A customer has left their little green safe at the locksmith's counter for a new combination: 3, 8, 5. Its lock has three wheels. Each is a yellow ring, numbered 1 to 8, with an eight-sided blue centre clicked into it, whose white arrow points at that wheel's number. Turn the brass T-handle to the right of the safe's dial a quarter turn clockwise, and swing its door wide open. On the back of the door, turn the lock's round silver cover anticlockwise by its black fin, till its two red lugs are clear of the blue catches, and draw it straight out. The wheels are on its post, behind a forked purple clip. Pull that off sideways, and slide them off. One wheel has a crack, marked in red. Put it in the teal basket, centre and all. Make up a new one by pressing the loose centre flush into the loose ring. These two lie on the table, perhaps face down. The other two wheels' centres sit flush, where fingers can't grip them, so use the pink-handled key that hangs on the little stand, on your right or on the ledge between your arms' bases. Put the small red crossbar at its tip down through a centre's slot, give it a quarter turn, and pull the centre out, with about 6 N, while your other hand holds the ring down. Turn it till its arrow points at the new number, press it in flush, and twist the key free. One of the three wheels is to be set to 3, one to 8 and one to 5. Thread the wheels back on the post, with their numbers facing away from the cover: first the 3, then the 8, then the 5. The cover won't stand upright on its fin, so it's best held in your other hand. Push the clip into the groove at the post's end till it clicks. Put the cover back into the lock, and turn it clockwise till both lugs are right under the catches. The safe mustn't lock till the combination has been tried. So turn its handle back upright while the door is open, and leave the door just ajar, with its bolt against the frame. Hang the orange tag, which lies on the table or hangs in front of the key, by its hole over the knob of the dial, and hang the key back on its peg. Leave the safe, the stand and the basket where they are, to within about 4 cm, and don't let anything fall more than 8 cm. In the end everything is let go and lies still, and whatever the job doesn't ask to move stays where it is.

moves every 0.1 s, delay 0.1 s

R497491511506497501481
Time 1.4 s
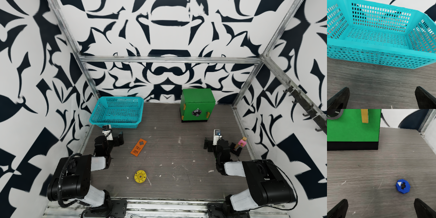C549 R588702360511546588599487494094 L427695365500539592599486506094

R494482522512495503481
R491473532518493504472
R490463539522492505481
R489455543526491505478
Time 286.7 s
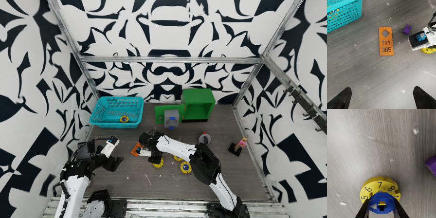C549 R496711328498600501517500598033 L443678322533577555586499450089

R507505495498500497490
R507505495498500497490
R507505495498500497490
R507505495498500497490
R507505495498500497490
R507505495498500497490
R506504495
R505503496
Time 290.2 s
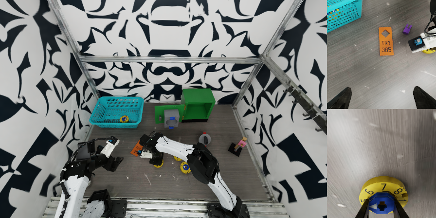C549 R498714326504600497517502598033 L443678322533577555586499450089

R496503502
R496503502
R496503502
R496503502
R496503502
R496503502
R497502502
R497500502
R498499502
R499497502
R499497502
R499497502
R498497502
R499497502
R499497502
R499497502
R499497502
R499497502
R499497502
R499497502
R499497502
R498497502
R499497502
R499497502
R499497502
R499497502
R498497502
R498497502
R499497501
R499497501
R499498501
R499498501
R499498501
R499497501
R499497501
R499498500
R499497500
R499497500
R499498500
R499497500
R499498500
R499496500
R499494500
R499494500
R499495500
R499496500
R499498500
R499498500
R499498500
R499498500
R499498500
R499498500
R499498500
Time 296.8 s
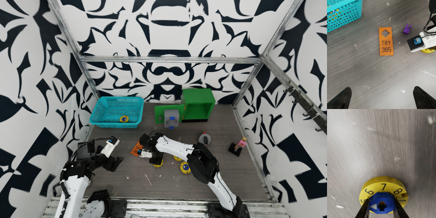C549 R498714327502600498517502598033 L443678322533577555586499450089

R501499498
R501498498
R501499498
R501499498
R502499498
R502499498
R502499498
R502499498
R502499498
R502499498
R502499498499500499514
R502498498499500499512
R502499498499500499508
R502500498
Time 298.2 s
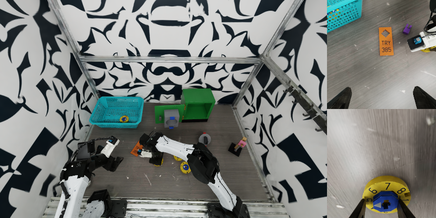C549 R498714327502600498517502598045 L443678322533577555586499450089

R502500498
R502500498
R502500498
R502500498
R501496500500500500500
R499493502
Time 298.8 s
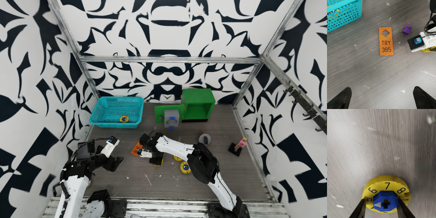C549 R498714327502600498517502598045 L443678322533577555586499450089

R497490503501500502500
R496487505502500503500
R495488505502500503500
R495489505502500503500
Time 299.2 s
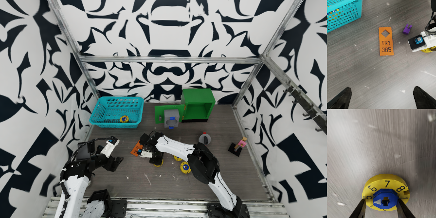C549 R498713327502600498517502598045 L443678322533577555586499450089

R496492505
R496493505
R496493504
R496493505
R496493505
R496493505
R496493505
R496493505
R497494504
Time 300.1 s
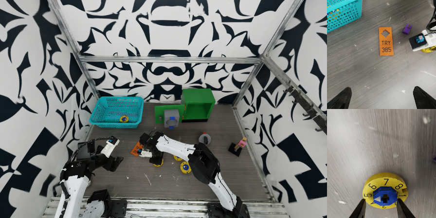C549 R498712327502600498517502598045 L443678322533577555586499450089

R497495503
R497496503
R497496503
R497496503
R497496503
R497496503
R498496503
R499497502
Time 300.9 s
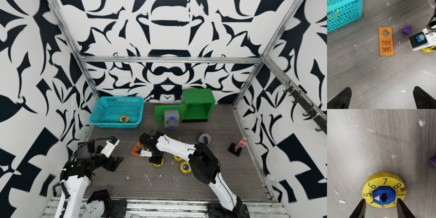C549 R497711328501600499517501598045 L443678322533577555586499450089

R499498502
hold
hold
hold
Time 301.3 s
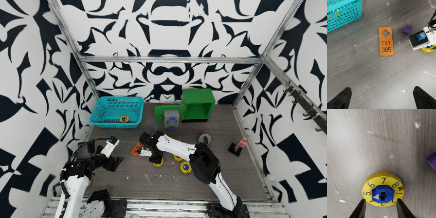C549 R497711328500600499517501598044 L443678322533577555586499450089

hold
R500501500500500500472
R500501500500500500472
R500501500500500499485
hold
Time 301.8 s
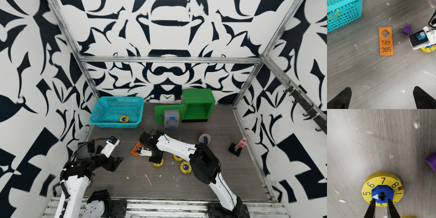C549 R497710328500600499518501598017 L443678322533577555586499450089

hold
R501503499
R502508498
R501512499
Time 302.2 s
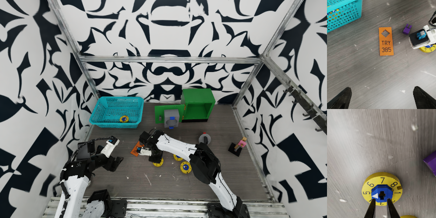C549 R497710328500600500518500598017 L443678322533577555586499450089

R501515499
R501517499
R502520498
R503522498
R503524498
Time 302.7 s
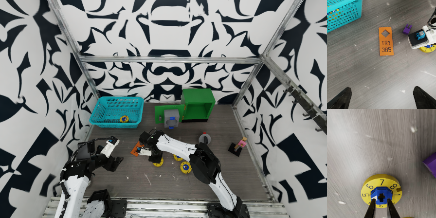C549 R496711329499600500518500598017 L443678322533577555586499450089

R502524498
R503525498
R503526497
R504528497498500497500
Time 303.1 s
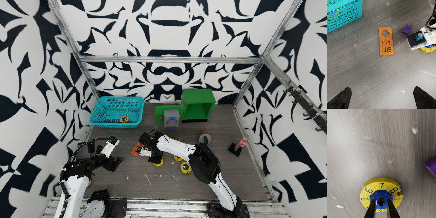C549 R496712329498600501518500598017 L443678322533577555586499450089

R504529497498500497500
R504528496498500497500
R505527496498500497500
R505526496497500497500
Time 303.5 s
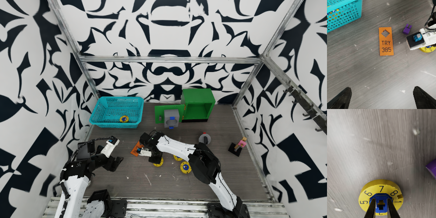C549 R496713329497600501518499598017 L443678322533577555586499450089

R505525496497500496500
R505524496497500496500
R506524496497500496500
R506524496497500496500
R506524496497500496500
R506524496497500496500
R506524496497500496500
R506524496497500496500
R505515497497500496500
R505506497497500496500
R503498498498500496500
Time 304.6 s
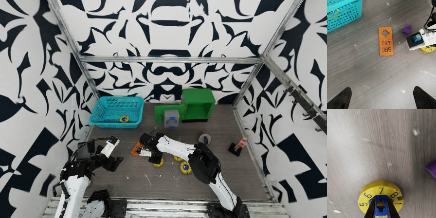C549 R496714329497600501518499598017 L443678322533577555586499450089

R502489499498500496500
R503490499498500497500
R502491498
R506496497
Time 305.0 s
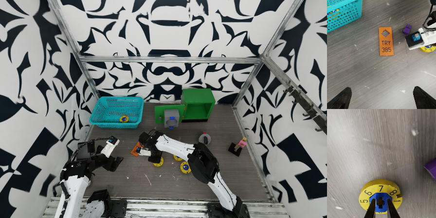C549 R496712329500600500518500598017 L443678322533577555586499450089

R508497497
R508497498
R509497497
R508493498
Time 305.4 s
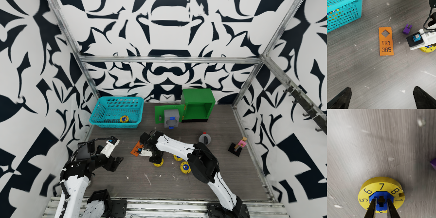C549 R498714329501600499518501598017 L443678322533577555586499450089

R509493498
R508493498
R505492499
R503491499
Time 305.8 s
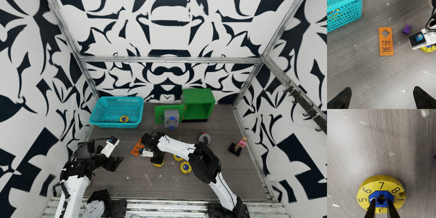C549 R499714328501600499518501598017 L443678322533577555586499450089

R503491499
R503491499
R503491499
R502491500
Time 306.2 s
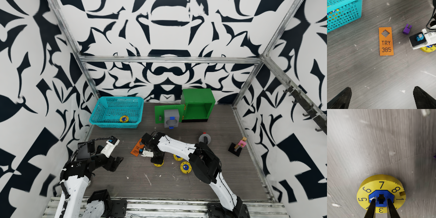C549 R500714328502600498518501598017 L443678322533577555586499450089

R500491500
R499492500
R499493500
R499494500
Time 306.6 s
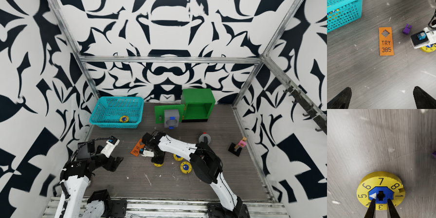C549 R501713328501600499518501598017 L443678322533577555586499450089

R499494500
R499494500
R499494500
R499494500
R499494500
R499495500
R498496500
R498498500
hold
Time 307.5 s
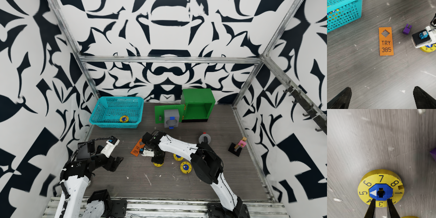C549 R501712328501600499518501598017 L443678322533577555586499450089

R498499500
R498499500
R498499500
R498499500
R498499500
R498499500
R498499500
R498499500
R498499501
R499485501500500500514
R499472501500500500514
R511464502503506504512
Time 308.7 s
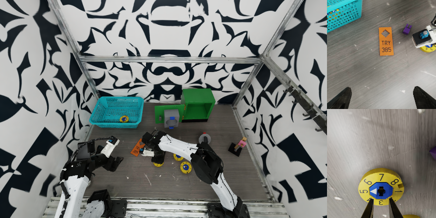C549 R500709328501600499518501598030 L443678322533577555586499450089

R526463501504513506500
R550467502507525510510
R560474508510534514508
R564481512512540517512
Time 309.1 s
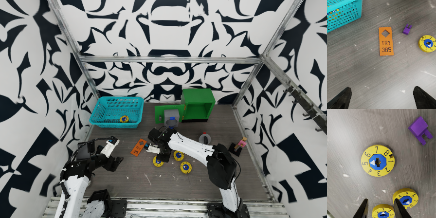C549 R515697326494600505534498594041 L443678322533577555586499450089

R559482515514542519508
R555483519515542520505
R555485521515542521500
R556489525517539519500
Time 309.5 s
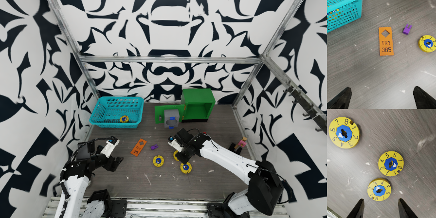C549 R538690327483596523570495571050 L443678322533577555586499450089

R556493526518535517500
R554498530521529514500
R553501534523526512500
R552502537525523511500
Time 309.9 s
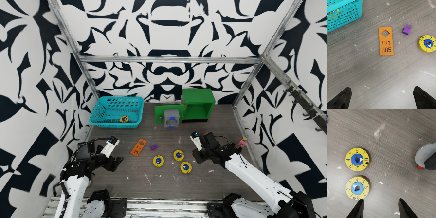C549 R559689331482587546591496542050 L443678322533577555586499450089

R552501540526522510500
R543502541525518509500
R533502542523513508500
R514507542518506506500
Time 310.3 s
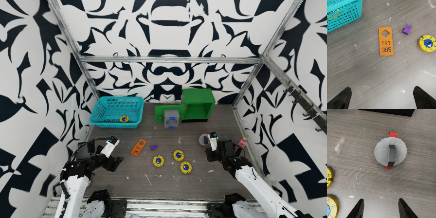C549 R577693338492576565598496517050 L443678322533577555586499450089

R502512541513501504500
R495508532510498502500
R494501521509498502500
R495494514508499502500
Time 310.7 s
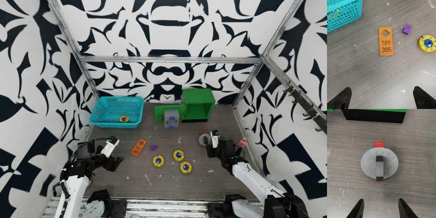C549 R578698346492572569599497515050 L443678322533577555586499450089

R496496510506499502500
R497498507504499501500
R498499506504499501500
R498500506503499501500
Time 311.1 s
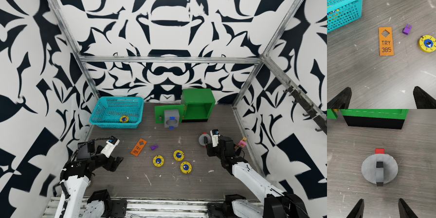C549 R578696347491570571599497515050 L443678322533577555586499450089

R498500506503499501500
R497500506503499501500
R497500506503499501500
R497500506503499501500
R497500506503499501500
R497500506503499501500
R498501505503499501500
R499502503
R499502501
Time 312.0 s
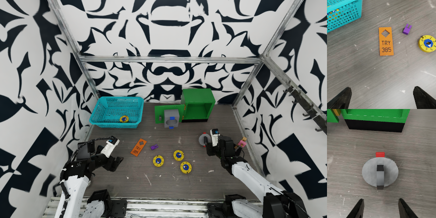C549 R578696348491568573599497516050 L443678322533577555586499450089

hold
hold
R500503500
R500503499
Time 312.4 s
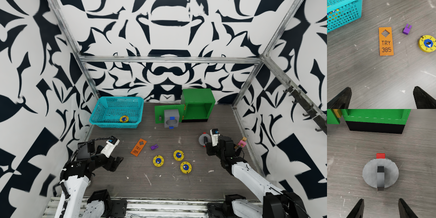C549 R578696349490567573599497516050 L443678322533577555586499450089

R500503499
hold
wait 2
R498510507
R496518514
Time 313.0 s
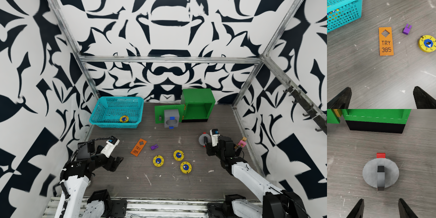C549 R577697349490567573599497516050 L443678322533577555586499450089

R497516513
R496512515
R496505517504500501500
R496505516503500501500
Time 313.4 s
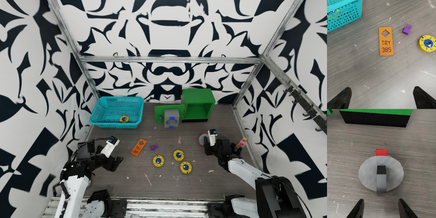C549 R577704352490570571599497516050 L443678322533577555586499450089

R497504515
R496499516504500501500
R496497517504500501500
R496495515504500501500
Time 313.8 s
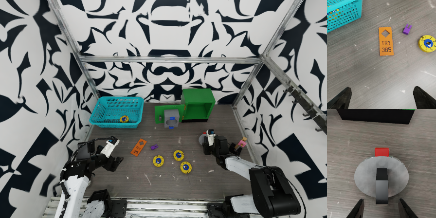C549 R577708354490571570599497516050 L443678322533577555586499450089

R496493515504500501500
R496493516504500501500
R496495516504500501500
R497497516503500501500
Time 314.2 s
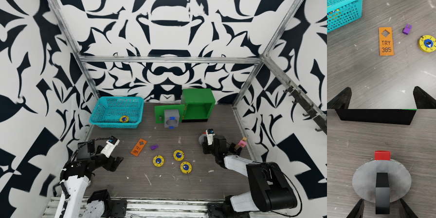C549 R576709356490570571599497516050 L443678322533577555586499450089

R497495513503500501500
R497493512503500501500
R497491510503500501500
R498491509503500501500
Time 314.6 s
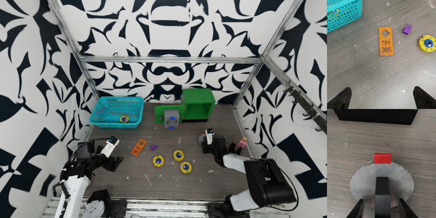C549 R576710357490570571599498516050 L443678322533577555586499450089

R498492509
R498492508
R498493508
R498493508
R498493508
R498493507
R498493507
R498494507
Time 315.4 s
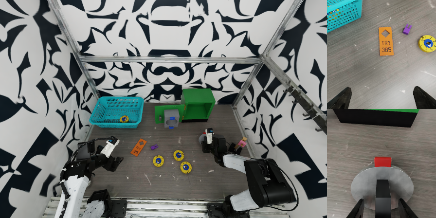C549 R576709358490569572599498516050 L443678322533577555586499450089

R498495506
R498496505
R498496505
R499496504
R499496504
R499496504
R499496504
R498496504
R499497504
R499498503
